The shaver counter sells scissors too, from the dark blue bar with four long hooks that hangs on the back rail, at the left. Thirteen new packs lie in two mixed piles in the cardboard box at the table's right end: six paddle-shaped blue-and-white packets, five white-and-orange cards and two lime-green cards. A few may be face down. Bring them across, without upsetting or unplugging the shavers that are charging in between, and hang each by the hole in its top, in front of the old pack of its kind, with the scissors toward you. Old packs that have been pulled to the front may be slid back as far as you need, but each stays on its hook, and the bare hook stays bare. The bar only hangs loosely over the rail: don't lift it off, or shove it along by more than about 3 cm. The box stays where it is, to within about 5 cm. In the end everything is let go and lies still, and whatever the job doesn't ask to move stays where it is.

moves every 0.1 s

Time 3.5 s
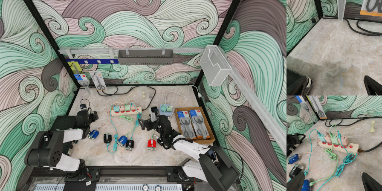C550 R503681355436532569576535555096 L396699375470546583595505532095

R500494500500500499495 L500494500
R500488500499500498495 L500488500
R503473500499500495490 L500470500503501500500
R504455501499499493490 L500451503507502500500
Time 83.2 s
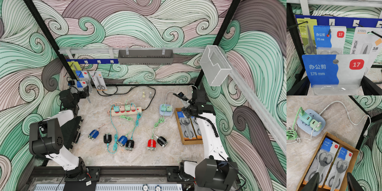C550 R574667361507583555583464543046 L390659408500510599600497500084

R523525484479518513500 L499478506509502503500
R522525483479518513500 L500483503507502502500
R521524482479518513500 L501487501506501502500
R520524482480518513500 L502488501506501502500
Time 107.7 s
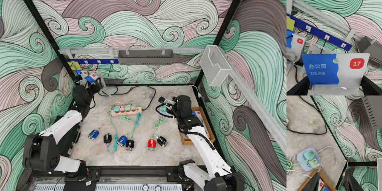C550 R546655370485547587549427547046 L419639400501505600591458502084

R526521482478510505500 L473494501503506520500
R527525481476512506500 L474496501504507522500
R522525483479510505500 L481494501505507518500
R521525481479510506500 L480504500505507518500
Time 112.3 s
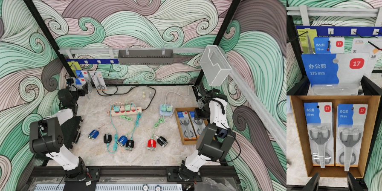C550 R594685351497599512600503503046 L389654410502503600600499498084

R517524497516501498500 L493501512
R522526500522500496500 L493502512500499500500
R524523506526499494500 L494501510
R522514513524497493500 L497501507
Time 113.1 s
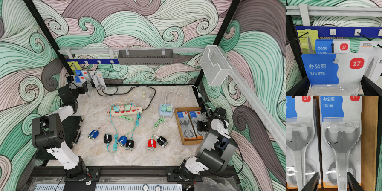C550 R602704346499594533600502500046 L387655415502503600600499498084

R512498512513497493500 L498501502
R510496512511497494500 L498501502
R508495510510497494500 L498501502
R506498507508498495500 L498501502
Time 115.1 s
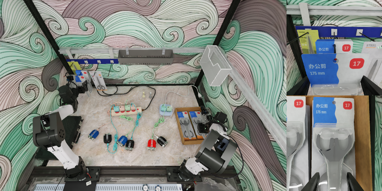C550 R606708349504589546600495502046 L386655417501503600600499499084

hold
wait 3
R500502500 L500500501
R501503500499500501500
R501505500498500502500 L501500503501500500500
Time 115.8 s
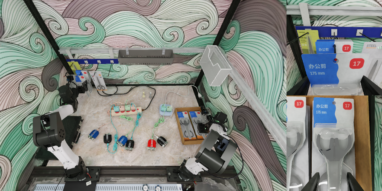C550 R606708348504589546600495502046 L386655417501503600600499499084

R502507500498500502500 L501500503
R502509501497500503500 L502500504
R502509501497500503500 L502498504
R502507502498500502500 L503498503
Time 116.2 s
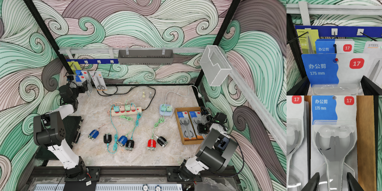C550 R606710348502589545600496502046 L386656418501503600600499499084

R502504502 L504498503
R503502503 L504498502
R503502503 L503498502
R502502503 L503498501
R502502503 L503497501
R503502502 L503498501
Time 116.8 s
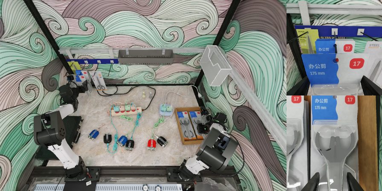C550 R606710348501590544600497502046 L386656418501503600600499499084

R503501502 L503498501
L502498501
L502497501
L502497500
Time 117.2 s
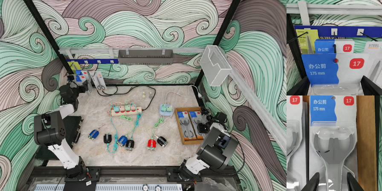C550 R606711349501590544600498502046 L386656419501503600600499499084

L501498500
hold
hold
hold
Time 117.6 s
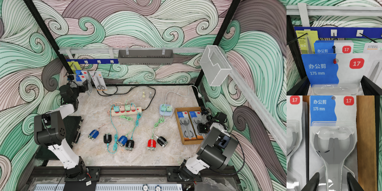C550 R606711349501590544600498502046 L386655419501502600600499499084

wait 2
R500500499499500500495 L500502501
R500500499499500500495 L500503503
R500500499499500500490 L500505510500501500500
R500501498499500500490 L500506515
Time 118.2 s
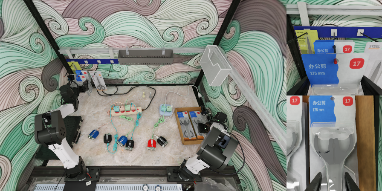C550 R607710349501590544600498502036 L386656420501502600600499499084

R500501498499500500490 L500505518
R500501498499500500490 L501503517
R500501499499500500490 L501501514501502500500
R500501499499500500490 L501502512
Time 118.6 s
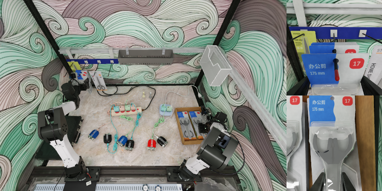C550 R607710349501590544600498502029 L386657426502501600600500498084

R500501499499500500495 L501503510
R500501499500500500495 L501502509
R499501499500500500495 L501502509
R499501499500501500505 L501502509500501500500
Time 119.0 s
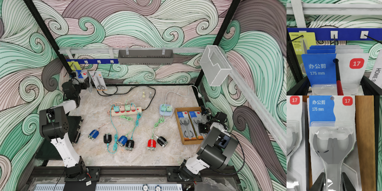C550 R607710349501590544600497502029 L386656428502500600600500498084

L501503507
L502504504
L502504502
L502503501
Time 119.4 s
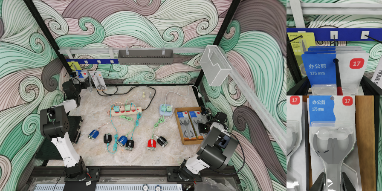C550 R607710349501590544600497502029 L386657430503500600600500497084

L501503501
L501503501
L501502501
hold
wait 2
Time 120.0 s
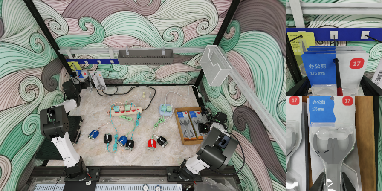C550 R607711349502590545600497501029 L386657430503500600600500497084

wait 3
L500502500
hold
hold
R500495499 L500501500499500500514
R500489499 L500501499500500500513
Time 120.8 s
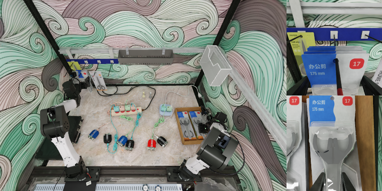C550 R607710349502590545600497501029 L386657430503500600600500497091

R499474499500499500500 L500502491499500500509
R498459501501498498500 L500503483
R500460504502498498500 L501503482
R499453509505495495500 L501496471
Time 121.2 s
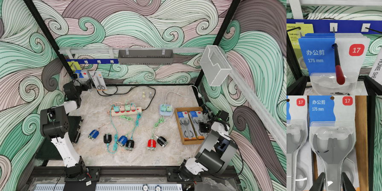C550 R606704347502591542600497501029 L386662428503504600600499497095

R495451510507493493500 L500485461504500500500
R493450511507492492500 L501481457505500500500
R490446514510489489500 L505477455506500498500
R489445515511488487500 L508478455506499496500
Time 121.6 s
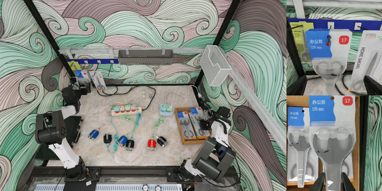C550 R603693348505589545599491506029 L389661416504504600600497496095

R488450514511487487500 L510482458505499494500
R488450514511487486500 L518481463505498491500
R488449515512487485500 L525482467504497488500
R488449516512487485500 L531484469503498486500
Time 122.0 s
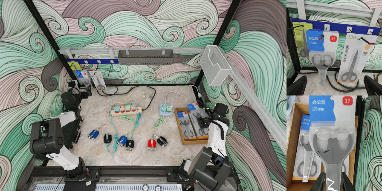C550 R598683349509585552596480517029 L396657406504502600599489496095

R486449517513487486500 L532484469503497484500
R486451517514487486500 L529486470502496482500
R484453517514486486500 L529490471501495481500
R481456517514486486500 L529493472500496481500
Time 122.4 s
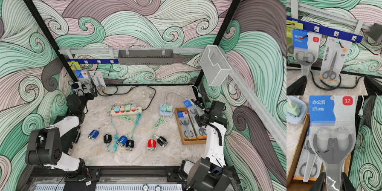C550 R592674351511580559591468526029 L410652398506498600596474494095

R479457519515485487500 L528496472499496481500
R478458520515485487500 L526498472498496481500
R478459521517485487500 L527498471497497480500
R476459522517485487500 L526498471497497480500
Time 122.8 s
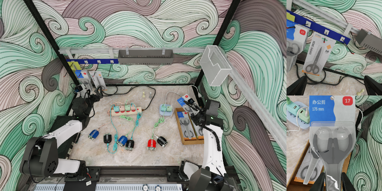C550 R584668354509575566583458537029 L423648391507497600590457492095

R476461522518485488500 L525499472497497481500
R475463521518485489500 L525501473497498481500
R474464521518485489500 L525503473496498481500
R474464521518486489500 L523504474496498482500
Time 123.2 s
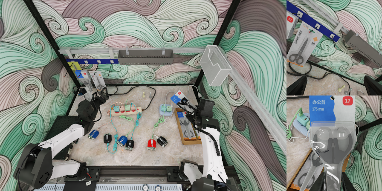C550 R575663357504568573573448544029 L435645383510496599580441490095

R472462521519485489500 L523503474496498482500
R472461521520486490500 L523502474496499482500
R473460520520486491500 L522503475495499483500
R470460521521486491500 L524503478495499482500
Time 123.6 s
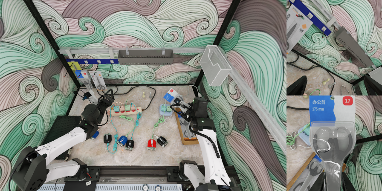C550 R566659361498561580562438548029 L447643376514496599568428488095

R467461522522486491500 L525503481495498482500
R468463520522487492500 L523501485496498483500
R467464521523487493500 L525499493497496482500
R466464521524487493500 L528499500497495481500
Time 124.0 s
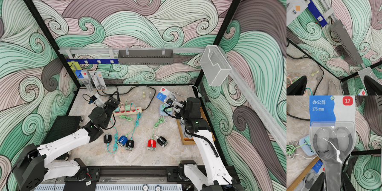C550 R556658364490553584551430550029 L459643371516498599555417489095

R467465521524487494500 L528500503497494482500
R463466522526487495500 L525498507498493482500
R460467523527487496500 L521495511499492482500
R461468522525488497500 L516494513500492484500
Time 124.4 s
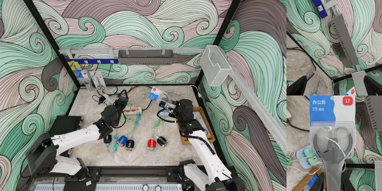C550 R544658368480542588540421547029 L471644374513499599542409494095

R461467523526489498500 L510496513500492488500
R460464523528490499500 L504497514501492490500
R459464522528490499500 L502497513501493492500
R457464521528490500500 L500498512501495495500
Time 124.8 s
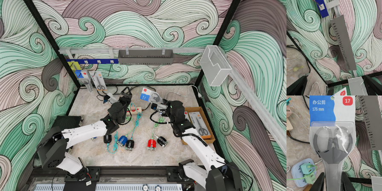C550 R532660373471532590531414541029 L475643379507498600534406496095

R457461521530491501500 L497498510500495497500
R456460521530491502500 L494497510501496498500
R455460520530492503500 L493498509500496499500
R456458519531493504500 L493500507500497499500
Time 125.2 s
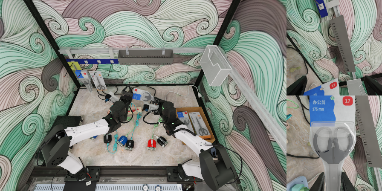C550 R520661378463521590526409532029 L477643380506498600532405496095

R458457516530494505500 L492501507500496500500
R469457512527496506500 L492501506500497500500
R475455510525497507500 L492501505500497500500
R478453509524498507500 L491500505500497500500
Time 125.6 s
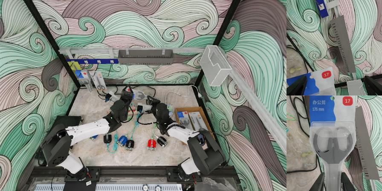C550 R508662382457508590524405520029 L477643381505498600532405496095

R478455509522497507500 L492500504500497500500
R479456508521497507500 L492500504
R482455507520498507500 L494501503
R484455505518498507500 L496501502
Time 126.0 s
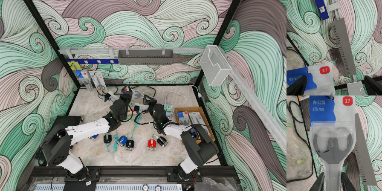C550 R503662384455502589524404514029 L475643382503497600532405497095

R488457504516499507500 L498501501
R489459504515499507500
R489462504515499506500
R487465505515498506500
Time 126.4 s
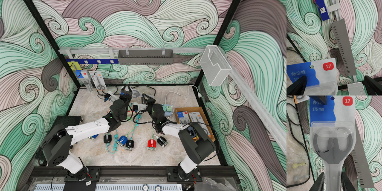C550 R500660385454497589525404510029 L475643383503498600532405497095

R487465504515498506500
R490464503514499506500
R492462501513499506500
R495462501512499506500
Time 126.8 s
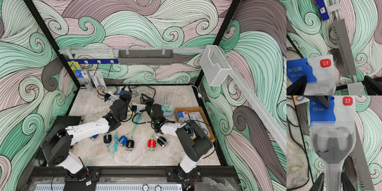C550 R499660385453495588525403508029 L475643383503497600532405497095

R496463501512499506500
R496464501512499506500
R496465501511499506500
R496469501510499505500
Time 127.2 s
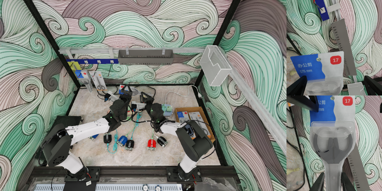C550 R498655386454489588528404503029 L475643383503497600532405497095

R497479499507499504500
R498490498504499502500
R498498499
hold
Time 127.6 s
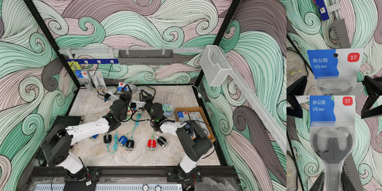C550 R498650386454483587531405497029 L475643383503497600532405497095

R499503500
R499502500
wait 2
L500501501500500499500
L500501503
L500501504500499498500
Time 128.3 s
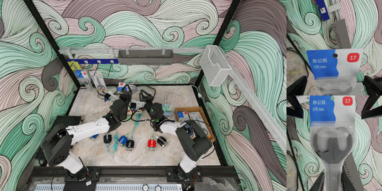C550 R498651386454483587530405498029 L474643383502498600532405497095

L500501505500499497500
L501498505500499496500
L500495506501499496500
L500494506501499497500
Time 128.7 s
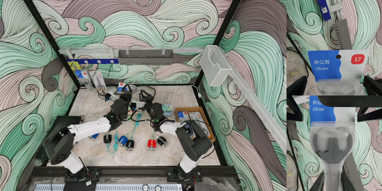C550 R497651386454483587530405498029 L474644385501498600531405498095

L500496506
L500497506
L501496505
L501496504
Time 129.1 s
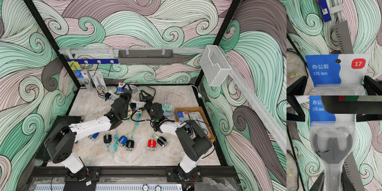C550 R497651386454484587530405498029 L474644386500498600531405498095

L502495502
L501496501
L501497501
L501497501
L502497500
L502498500
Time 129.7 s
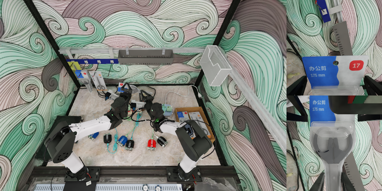C550 R497651386454484587530405498029 L474643387500498600530405498095

hold
hold
hold
L501501500500500500495
L501501500500500500495
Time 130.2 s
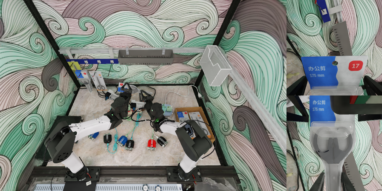C550 R497651386454484587530405498029 L474643387500497600529404498093

L501500500500500500490
L501499499500500500490
L500499499500500500490
L500499499500500500490
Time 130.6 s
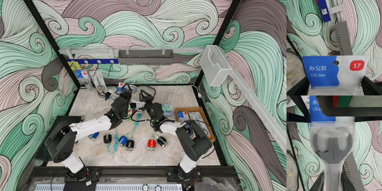C550 R497651386454484587530405498029 L474643387500498600529404498084

L500499500500500500495
L500499499500500500495
L500499500500500500495
L500499500500500500505
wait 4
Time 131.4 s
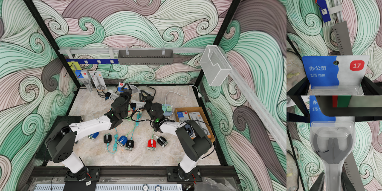C550 R497651386454484587530405498029 L474643387500498600529404498084

R501500499500500500518
R501500499500500500518
R507501492500500500512 L497497504
R513503486 L495495508
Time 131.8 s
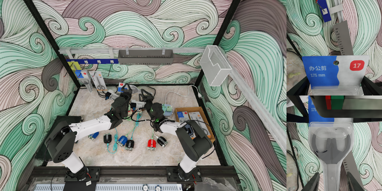C550 R498651386454484587530405498046 L474644387500498600530405499084

R525507478496501499500 L487492513501500503500
R534511475491502499500 L479492518501501507500
R528512481491502499500 L481495514500501508500
R533517488485504499500 L476492511500503513500
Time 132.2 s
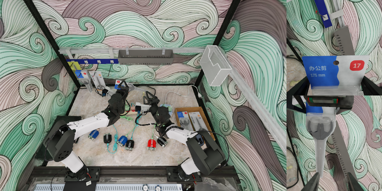C550 R506647377455483588532405498046 L468643393498499600535406500084

R535528492478505498500 L471488507501504517500
R531534494478504497500 L473486504502504515500
R532534493475505497500 L466486501502504518500
R532540493472506497500 L466492500501505521500
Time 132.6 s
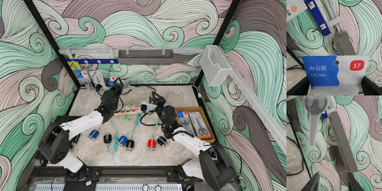C550 R514645375459492591533406506046 L459639396499498600545411499084

R529540495473505497500 L473498499500505520500
R532535494473507499500 L468497500500504521500
R533532494473507500500 L468496499500504523500
R528527494476507500500 L473497498500504520500
